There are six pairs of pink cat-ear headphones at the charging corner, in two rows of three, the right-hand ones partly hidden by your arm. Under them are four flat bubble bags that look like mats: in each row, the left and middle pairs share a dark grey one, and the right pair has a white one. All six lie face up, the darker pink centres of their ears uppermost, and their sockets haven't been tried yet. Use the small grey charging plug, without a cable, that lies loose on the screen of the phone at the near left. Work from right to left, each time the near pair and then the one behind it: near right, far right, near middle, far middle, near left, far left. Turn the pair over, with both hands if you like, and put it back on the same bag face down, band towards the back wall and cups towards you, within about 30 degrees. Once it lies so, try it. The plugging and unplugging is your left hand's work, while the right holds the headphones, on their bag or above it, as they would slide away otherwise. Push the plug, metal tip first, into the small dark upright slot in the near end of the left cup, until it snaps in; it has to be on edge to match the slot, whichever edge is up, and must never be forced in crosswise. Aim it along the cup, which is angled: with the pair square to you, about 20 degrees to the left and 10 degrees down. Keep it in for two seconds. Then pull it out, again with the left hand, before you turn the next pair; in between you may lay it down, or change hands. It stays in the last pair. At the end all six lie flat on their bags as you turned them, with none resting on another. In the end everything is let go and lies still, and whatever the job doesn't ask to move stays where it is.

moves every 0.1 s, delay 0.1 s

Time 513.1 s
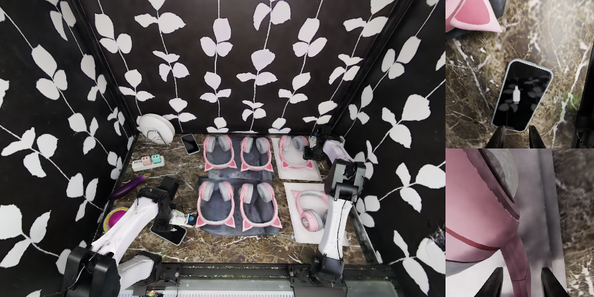C551 R622721415505592539599501487017 L447706316502600500491500400027

R501501499500501499484
R499501498499500501487
R499500498499500501487
R499500499500500501487
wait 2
R499485499 L500485500
R499471499 L500469500
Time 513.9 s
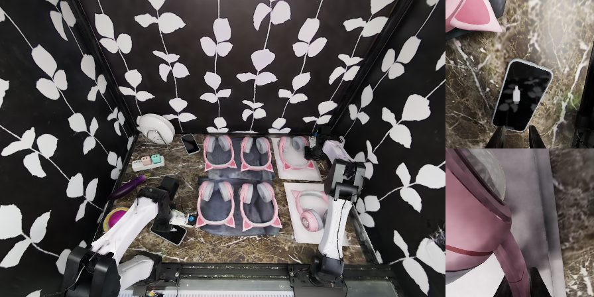C551 R623721415506592538599499486014 L447706316502600499491500400027

R496451494502500501490 L509455505498498497500
R494434491505500500490 L517448509496496493500
R489430484511500499490 L525465509491494490500
R485424479517499498490 L531483506487492487500
R482426477522499497490 L534495505486492485500
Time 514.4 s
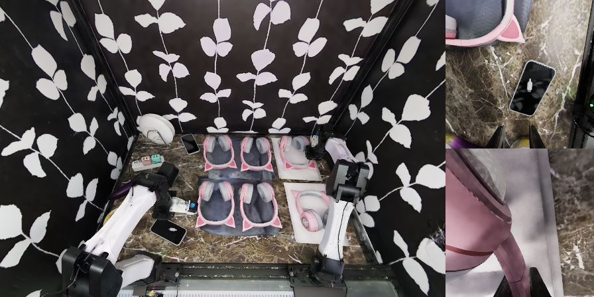C551 R621713408505594535599500485014 L451690322508600501494502400027

R488439494521499497490 L527496503489493487500
R490445499523499497490 L529493508492493486532
R490449498524500497490 L532492511492492485532
R486448486524500498490 L537492516491491483518
R489447495522500498490 L531494512492493486500
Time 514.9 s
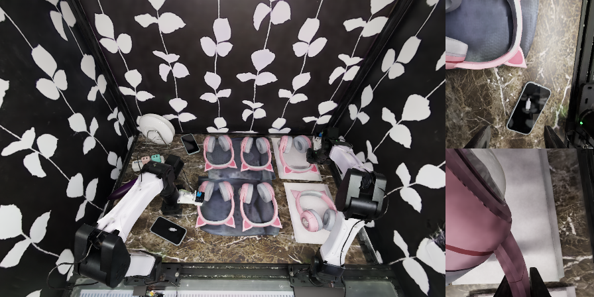C551 R614702394507588546599500486014 L461689326523597490502489401059

R489440500525499497490 L533493513492493485500
R489440498526500497490 L536492515493493484500
R486444488525500497490 L540491519492492482500
R485442486525500497490 L544491522491490480500
R487439488527500497490 L548490524490489478500
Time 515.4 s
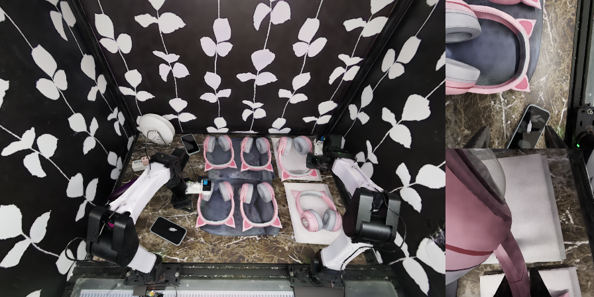C551 R608691385507579561599500488014 L471689332539591484508480402059

R491444494524501497490 L543490521491491480500
R497454502520502498490 L545489522491491480500
R501463509516502498490 L546489523490490479500
R503472511513502498490 L542489522491491480500
R503474509511502498490 L544489523491491479500
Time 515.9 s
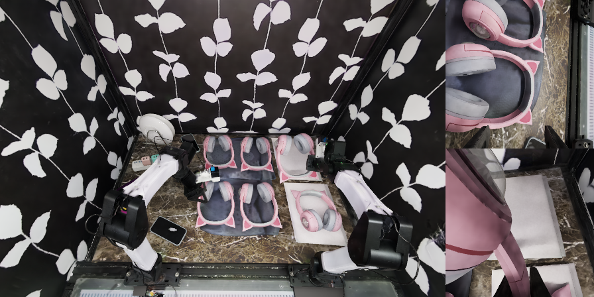C551 R605683382508572569599501488014 L484687339556581481513469406059

R503473509511501498490 L546488524490490478500
R503473510511501499490 L543487522491492480500
R502474509511501499490 L544487524491491479500
R502478507509501499490 L545486526491491478500
R502485505506501499490 L541486524492492480500
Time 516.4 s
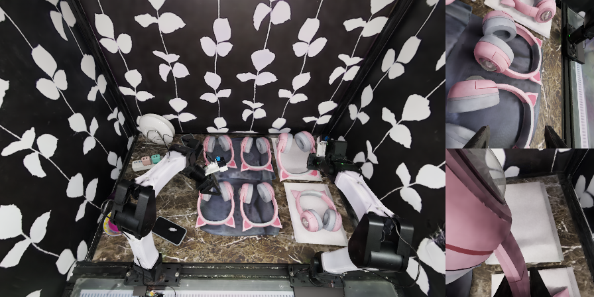C551 R605679383509567573599500487014 L497686346572567481517457412059

R501494503 L543486527491492479500
L545484528491491478500
L541485526492492479500
L543485527492492478500
L544487527491492478500
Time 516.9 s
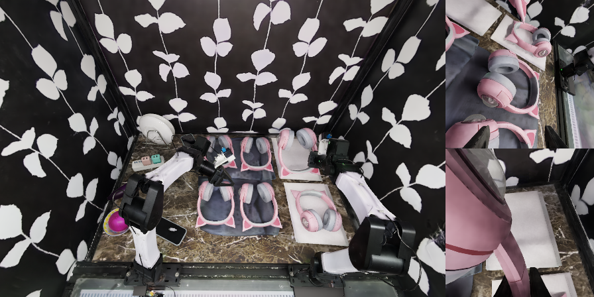C551 R606676384510564576599500487014 L511684354586550485518445418059

L539491523491494480500
L540490524491494479500
L542488526491493478500
L537487524493494480500
L539485525494494479500
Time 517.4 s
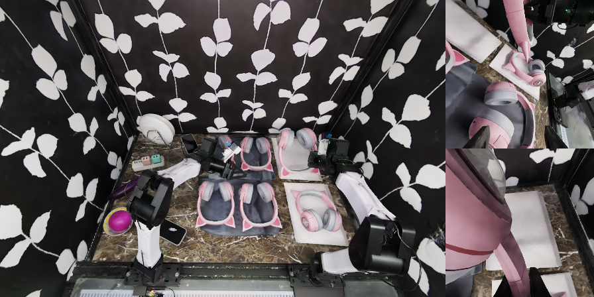C551 R606676384510564576599500487014 L526683364596528493514431429059

L540483526494493478500
L535483523495494480500
L534485522495494481500
L530481523497493482500
L529478524499492482500
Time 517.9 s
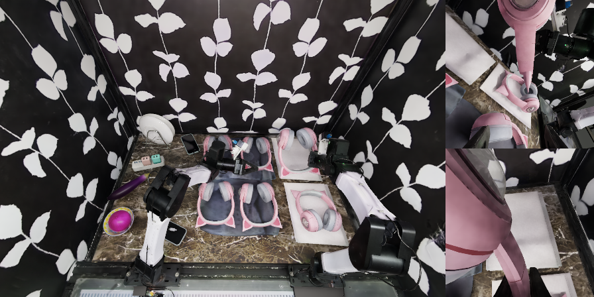C551 R606676384510564576599500487014 L538683370599511497507422438059

R500502500 L523478520501493485500
R500502499 L519480516501494486500
L516483514502495488500
L514486513502495490500
L513490511501496491500
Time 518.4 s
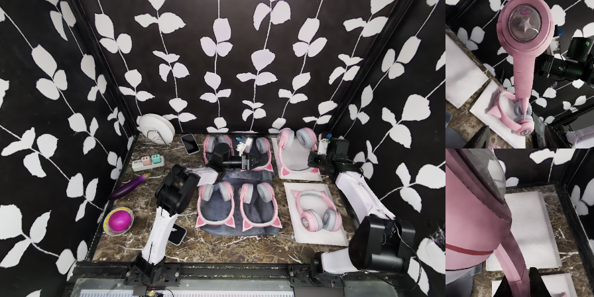C551 R606676384510564576599500487014 L546679376600497504500418442059

L512492510501496492500
L511492510502496492500
L511494509502496492500
L510494508502497493500
L507494506502497494500
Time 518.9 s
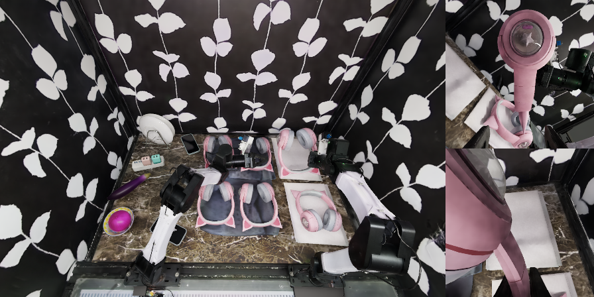C551 R606676384510564576599500487014 L549678378599492507498417444059

L505495505503498495500
L503495504503498496500
L503496503504499496500
L503496503504499497500
L503496503504499497500
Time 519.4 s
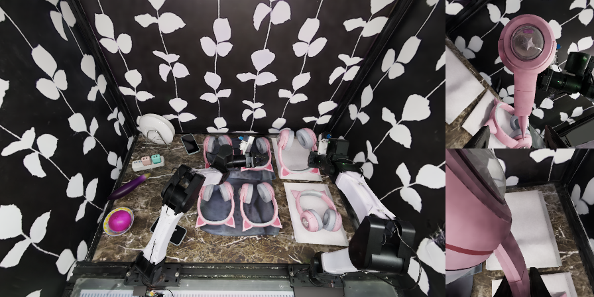C551 R606676384510564576599500487014 L550677379599491508497417445059

L503498502503499497500
L502498501502499498500
hold
hold
hold
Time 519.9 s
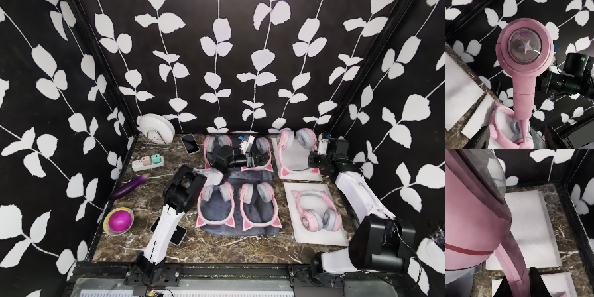C551 R606676384510564576599500487014 L551677379599488509495418442059

hold
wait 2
L507501494501498499500
L514501489501496498500
L522500489501497498500
L524502492
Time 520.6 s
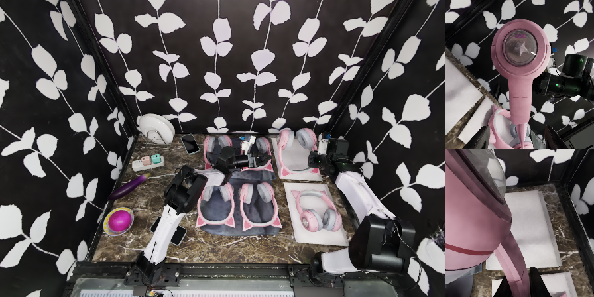C551 R606676384510564576599500487014 L555675377598485511494419441059

L521503500
L515504506500497501500
L512505507499497502500
L510507505499498502500
L511508504499498503500
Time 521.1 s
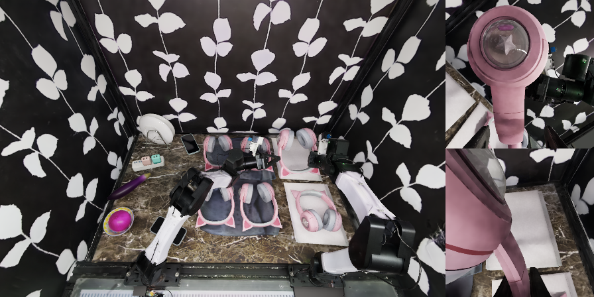C551 R606676384510564576599500487014 L562673376598483512493420440059

L510510503499499503500
L510510502498499503500
L510509502499499503500
L508509502499499503500
L505509502499500503500
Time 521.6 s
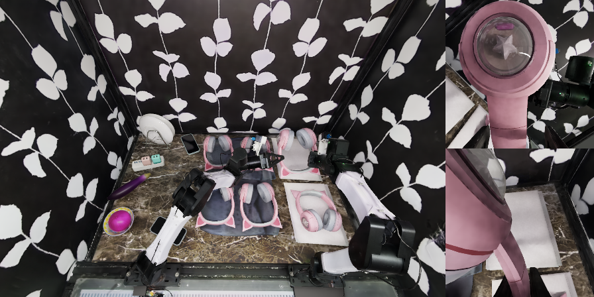C551 R606676384510564576599500487014 L565673377598483512494420440059

L502509502
L501510502
L500510501
L500509501
L500508501
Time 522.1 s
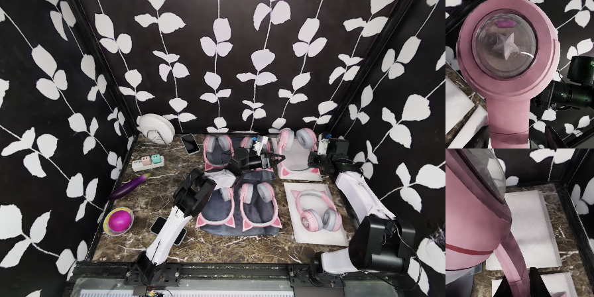C551 R606676384510564576599500487014 L566674377598484513495420440059

L500506501
L500504501
hold
hold
L499498500
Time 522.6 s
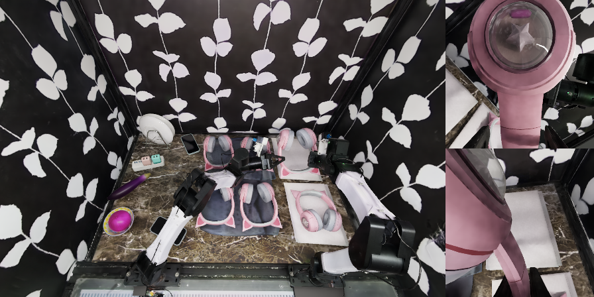C551 R606676384510564576599500487014 L566676377598486513496419441059

L499497499
L500498499
L500498499
L500498499
L500498500
L500498500
L500498500
L500498500
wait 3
L500499500500500499460
L500499500500500500460
L500499500500500500460
L500500500500499500469
